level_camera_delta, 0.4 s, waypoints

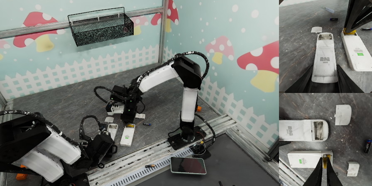R -77 713 639, -22 97 3, 16 0 99, 9. L -166 746 537, 13 56 82, 99 1 -16, 52. Camera 759, -1 63 78, 100 1 0

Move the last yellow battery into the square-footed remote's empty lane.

R506517499500501496491 L500500500500500500460
